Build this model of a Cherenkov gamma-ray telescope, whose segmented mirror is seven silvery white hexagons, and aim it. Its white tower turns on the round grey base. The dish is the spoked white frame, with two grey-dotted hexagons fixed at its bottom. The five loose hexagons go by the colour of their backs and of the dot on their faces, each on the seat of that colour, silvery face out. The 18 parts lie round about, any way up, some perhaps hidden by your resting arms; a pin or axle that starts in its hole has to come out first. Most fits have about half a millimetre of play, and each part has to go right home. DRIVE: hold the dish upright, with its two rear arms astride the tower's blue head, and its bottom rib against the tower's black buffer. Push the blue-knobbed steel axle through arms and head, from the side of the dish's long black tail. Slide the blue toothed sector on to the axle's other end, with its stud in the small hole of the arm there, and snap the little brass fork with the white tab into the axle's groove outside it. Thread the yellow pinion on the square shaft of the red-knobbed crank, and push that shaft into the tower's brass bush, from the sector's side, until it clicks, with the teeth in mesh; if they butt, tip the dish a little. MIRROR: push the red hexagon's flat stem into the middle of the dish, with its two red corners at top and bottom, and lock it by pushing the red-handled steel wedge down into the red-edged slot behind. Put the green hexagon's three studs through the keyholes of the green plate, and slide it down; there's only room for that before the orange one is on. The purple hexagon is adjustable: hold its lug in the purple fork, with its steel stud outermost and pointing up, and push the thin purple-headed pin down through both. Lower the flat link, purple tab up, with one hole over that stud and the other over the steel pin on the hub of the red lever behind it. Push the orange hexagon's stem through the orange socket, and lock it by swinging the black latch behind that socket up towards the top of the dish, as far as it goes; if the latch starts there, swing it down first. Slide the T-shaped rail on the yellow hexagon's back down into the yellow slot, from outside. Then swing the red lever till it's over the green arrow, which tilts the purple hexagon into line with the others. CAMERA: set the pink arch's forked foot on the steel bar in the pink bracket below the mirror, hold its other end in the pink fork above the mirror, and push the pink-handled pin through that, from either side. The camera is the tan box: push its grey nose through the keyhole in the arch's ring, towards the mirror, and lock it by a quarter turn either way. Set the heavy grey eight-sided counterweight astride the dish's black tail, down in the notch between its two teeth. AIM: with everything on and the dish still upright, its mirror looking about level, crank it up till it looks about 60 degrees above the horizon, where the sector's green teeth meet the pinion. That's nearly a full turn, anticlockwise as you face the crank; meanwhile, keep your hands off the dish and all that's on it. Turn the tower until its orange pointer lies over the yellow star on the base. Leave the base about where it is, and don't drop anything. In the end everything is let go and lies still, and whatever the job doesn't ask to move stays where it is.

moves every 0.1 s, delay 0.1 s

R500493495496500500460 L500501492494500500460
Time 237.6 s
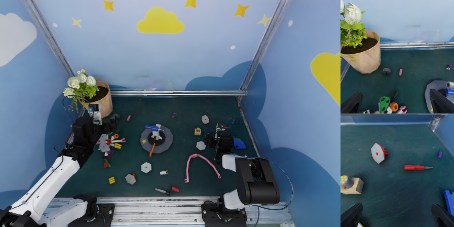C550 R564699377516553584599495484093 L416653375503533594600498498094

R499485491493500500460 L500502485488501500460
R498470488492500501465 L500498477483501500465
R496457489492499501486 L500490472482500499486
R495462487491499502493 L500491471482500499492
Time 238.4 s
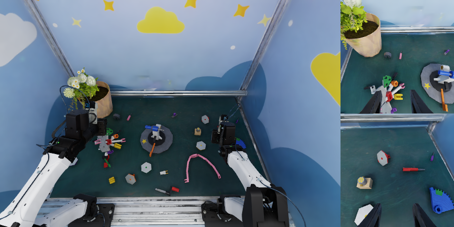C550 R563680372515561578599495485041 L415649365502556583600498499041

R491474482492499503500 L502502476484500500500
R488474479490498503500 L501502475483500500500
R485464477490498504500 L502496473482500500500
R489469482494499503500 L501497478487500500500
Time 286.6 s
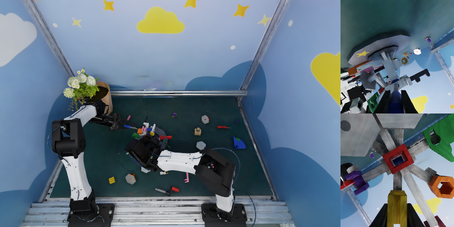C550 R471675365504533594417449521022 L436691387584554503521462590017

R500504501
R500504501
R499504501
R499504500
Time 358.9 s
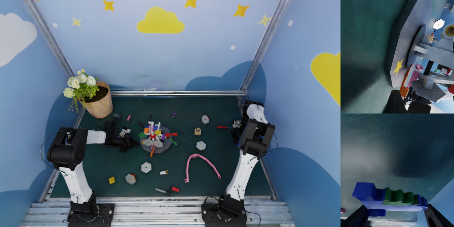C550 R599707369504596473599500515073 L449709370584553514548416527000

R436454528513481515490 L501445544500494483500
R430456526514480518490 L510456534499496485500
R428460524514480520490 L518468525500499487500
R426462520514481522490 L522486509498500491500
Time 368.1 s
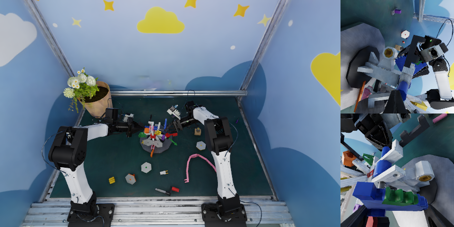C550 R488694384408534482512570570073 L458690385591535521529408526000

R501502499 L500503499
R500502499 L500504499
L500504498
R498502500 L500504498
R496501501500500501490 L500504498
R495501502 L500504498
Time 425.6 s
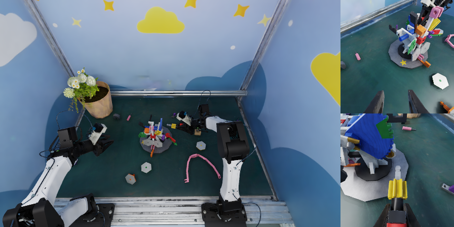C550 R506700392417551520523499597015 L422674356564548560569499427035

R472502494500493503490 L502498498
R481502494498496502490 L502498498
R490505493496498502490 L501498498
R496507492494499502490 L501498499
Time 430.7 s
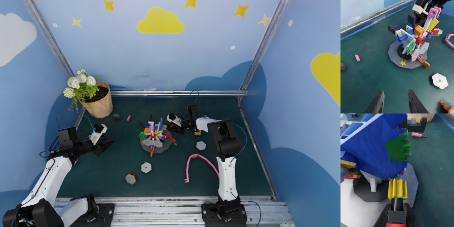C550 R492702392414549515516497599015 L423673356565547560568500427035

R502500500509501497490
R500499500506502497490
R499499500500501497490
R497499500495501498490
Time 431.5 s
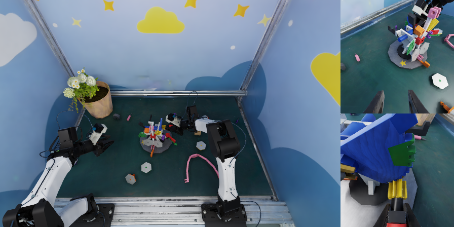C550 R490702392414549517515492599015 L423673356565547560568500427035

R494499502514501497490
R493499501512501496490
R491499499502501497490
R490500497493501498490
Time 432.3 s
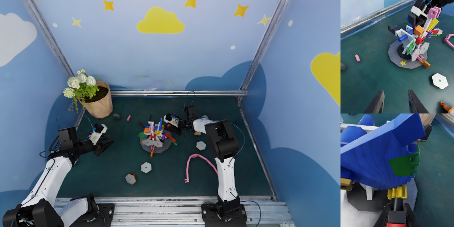C550 R488702393415549518516492598015 L423673356565547560568500427035

R492499503506500499490
R492500503508501499490
R492500502508500499490
R492500502508501499490
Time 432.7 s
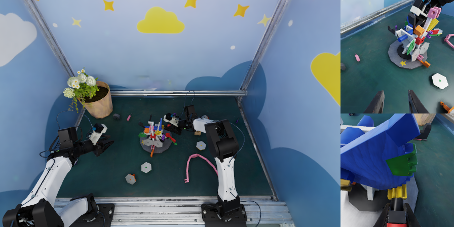C550 R488702393415549517516493599015 L423673356565547560568500427035

R493500502507501499490
R493500502507501498490
R493500501506501498490
R493500501506501498490
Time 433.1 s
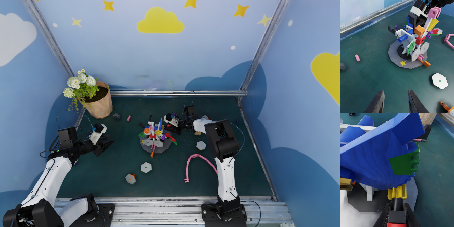C550 R488702393414548517516492598015 L423673356565547560568500427035

R493499501506501498490
R493499501505501498490
R493499501505501498490
R493499501505501498490
R493499501505501498490
R493499501505501498490
R493499501505501498490
R493499501505501498490
R496499500502500499490 L503495500494498498493
R499500500500500500490 L506490500488495496493
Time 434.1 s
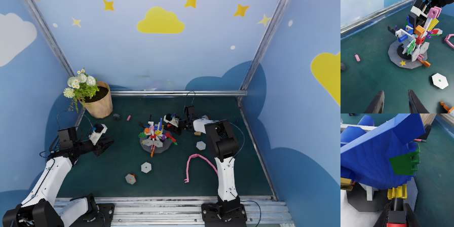C550 R488702393414548518516492598015 L423674355565547560568499426034

R499500500500500500520 L511482504480488494500
R499500501500500500520 L513476511474482493500
R499500500500500500517 L517476515468476493500
L519480518465471493500
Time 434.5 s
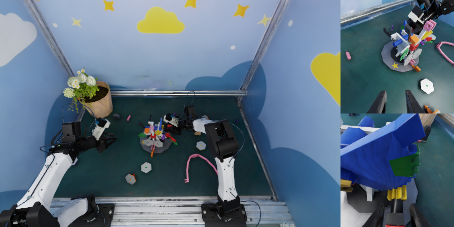C550 R487702393414548518515491598034 L429667356565553554571483431029

R503501498 L522482519465469493500
R507499497 L524483520468467494500
R515496495498500499500 L523485521473469495500
R521493492 L522486522478470496500
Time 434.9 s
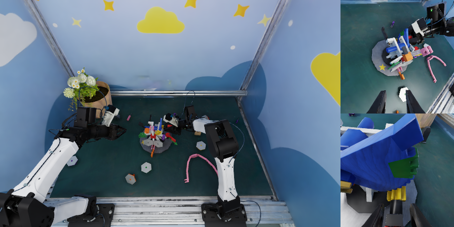C550 R487702393414548517515492598034 L443659361559566547581457459029

R527486490497501498500 L518492521483474498500
R530477488497503498500 L516494520487478499500
R542469484492511494500 L510499518492483500500
R553467480487519490500 L505500517496487500500
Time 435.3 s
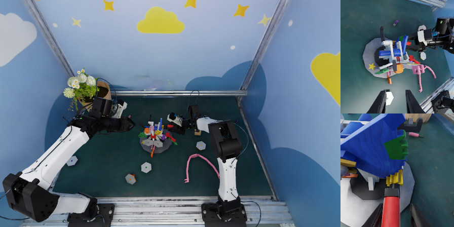C550 R494700392416551519519494598034 L451658365553572545584451479029

R565472481482530486500 L502504516499491501500
R571478483477539485500 L503505517501494501500
R568488484475543486500 L502501516503495501500
R564494485474546487500 L500497514504496501500
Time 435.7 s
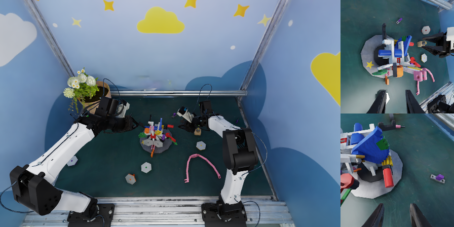C550 R514687390432564536549504587034 L454661367551575543585449487029

R558499487475547490534 L499495512505496501500
R556501488477548492534 L498495511505497501500
R553502491479550494518 L498495511504497501500
R551502492482551495500 L497496510504497501500
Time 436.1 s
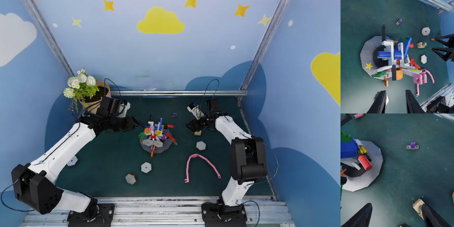C550 R527685389453575545579513561067 L454661367551574544585449488029

R547502495485552497500 L498496509503497501500
R544500498489553498500 L498497507503498501500
R540498502493553499500 L499497505
R537497504496554500500 L500497503
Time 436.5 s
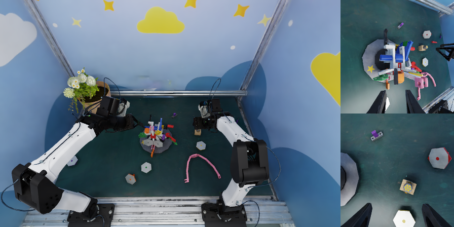C550 R539687389478584549598516515067 L454661369549574547586451488029

R532496509500553502500 L500497501
R529497512503553503500 L501498500
R526503516506553504500 L501498500
R523507519509553505500
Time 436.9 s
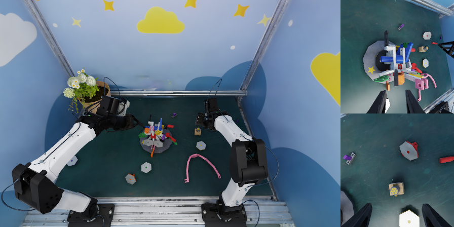C550 R546688391501585552592519467067 L454660370548573548586451488029

R518508523512551506500
R516507526516549507500
R513507528517544506500
R510508527517539506500
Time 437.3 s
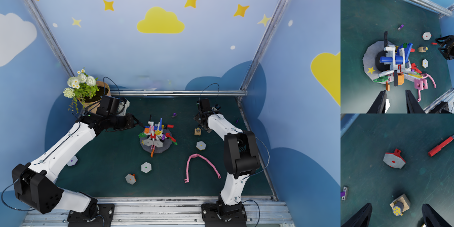C550 R548694397520583552567527431067 L454660370548573548586451488029

R508507524516532505500
R507506522514526504500
R508504518511519502500
R509503517509514500500
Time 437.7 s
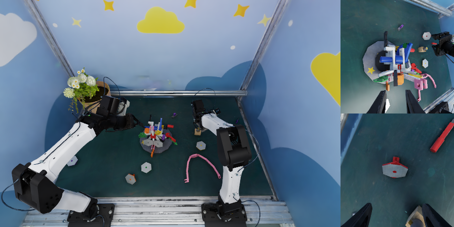C550 R548700403529579554544539419067 L454660370548573548586451488029

R512504513506509498500
R513507511504506497500
R513503507502505496500
R511500504502504496500
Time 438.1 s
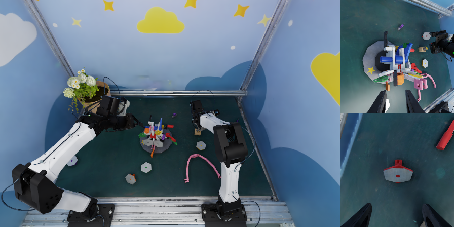C550 R548704407531577555537544418067 L454660370548573548586451488029

R511495503502504496500
R512494502502503496500
R512495501502503496500
R511495501501503496500
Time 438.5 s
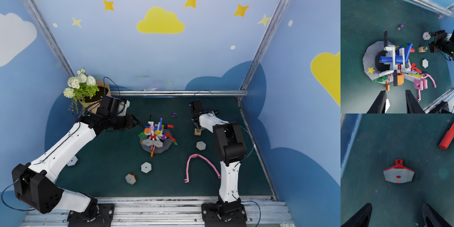C550 R548703408532577556536544418067 L454660370548573548586451488029

R510496500501503496500
R507497499500502497500
R504498499
R502499499
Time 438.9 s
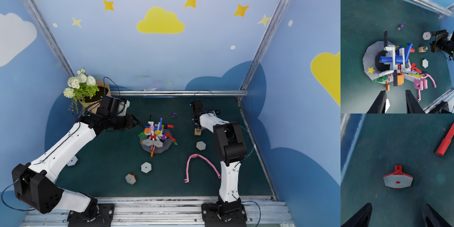C550 R550703408535575556536544418067 L454660370548573548586451488029

hold
hold
hold
hold
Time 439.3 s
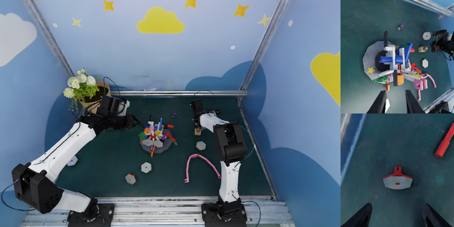C550 R551703408536575555535544417067 L454660370548573548586451488029

R503507507 L502502502
R506513513501499501500 L503504504
R507516514 L504504505
R506520513 L506508508
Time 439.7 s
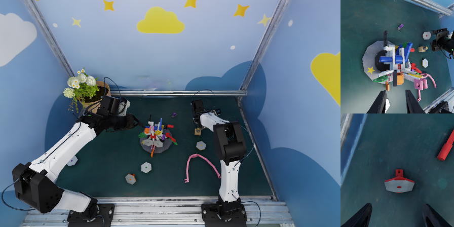C550 R553703410537575555535544417067 L454660370548573548586451488029

R502518512 L508509510502499499500
R498513512501498502500 L507508511
R498511511501498502500 L506510509
R498510510 L504513507
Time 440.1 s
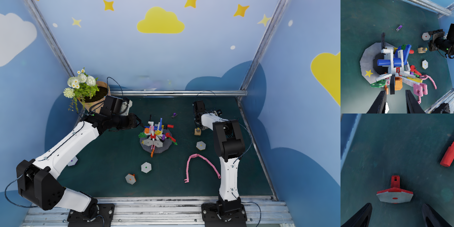C550 R555708412538575554535543417067 L456661372549572549586451486029

R499511509 L504515506498499501500
R499511507 L503514505
R499511507 L503514504
R498511508 L503511504
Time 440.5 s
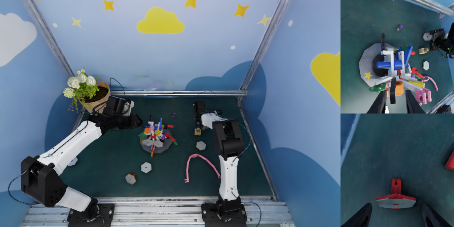C550 R556710413538575555535543417067 L458664373549573548586451487029

R498510508 L503510504
R497508506 L501510503
R496506504 L500511501
R495505504 L499510500
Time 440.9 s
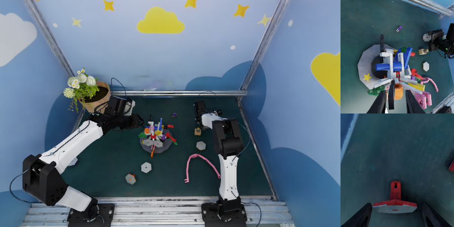C550 R557712415538575555535543417067 L459665374549572549586451486029

R495505504 L499510500
R495505503 L499509500
R496505502 L499509500
R497503501 L499508500
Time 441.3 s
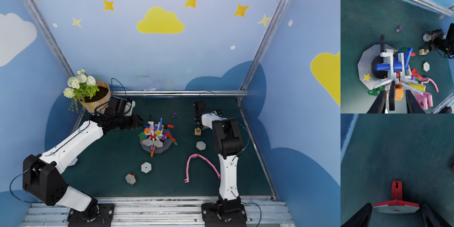C550 R556712415536575555535544417067 L459665374549572549586451487029

R498502500 L499505500
R499502499 L500502500
R500502499
R500502499
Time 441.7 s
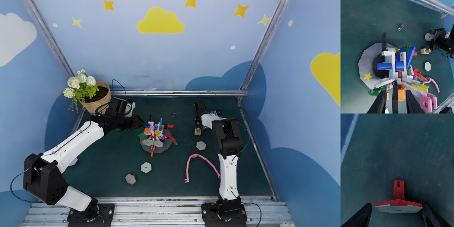C550 R556712416535575556536545418067 L459667374548573548586451488029

R500502499
hold
hold
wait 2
R500500499499500500460 L500500500499500500472
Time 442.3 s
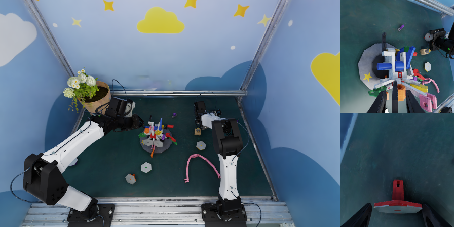C550 R556713416535575556536545418067 L459667374548573548586451488029

R500500499499500499460 L499500500499500500472
R500500499499500499460 L500500500500500500490
R500500499499500500460 L500500500500500500495
R501500499499501500460 L500500500500500500495
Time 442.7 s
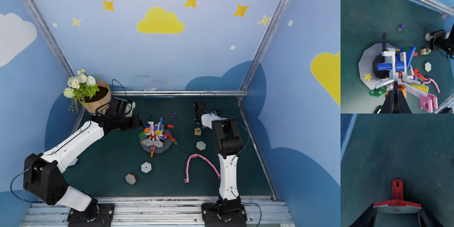C550 R556713416535575556536544418054 L458667374548573548587451488007

L500500500500501500495
hold
hold
R501497499
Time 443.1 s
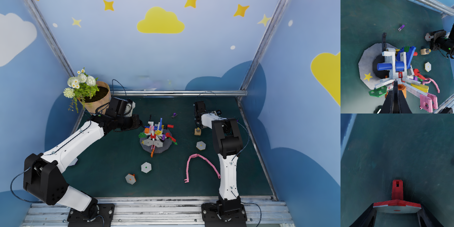C550 R556713416535576555536544417054 L458667374548573548587451488007

R501495498
R501491499
R501488499
R500485500
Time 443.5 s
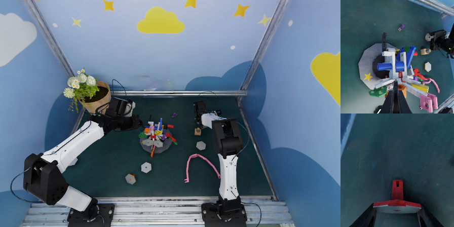C550 R556713415535576554536543417054 L458667374548573548587451488007

R500482501
R500479502
R500477503504500500490
R500477503504500500490
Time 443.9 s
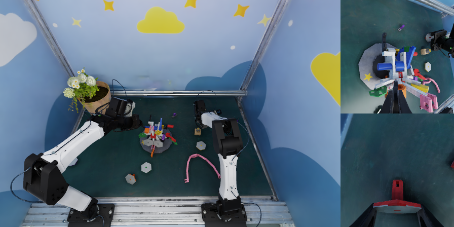C550 R556712414536577552536540416053 L458667374548573548587451488007

R500478504505500501490
R500478504505500501490
R500477505506500501490
R499477505506500501490
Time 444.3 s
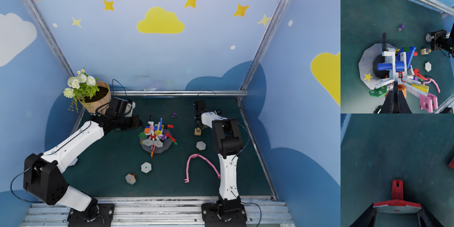C550 R556713414536578551536539415053 L458667374548573548587452488007

R499477505506500501490
R499479505505500501490
R499486504504500500490
R500495502
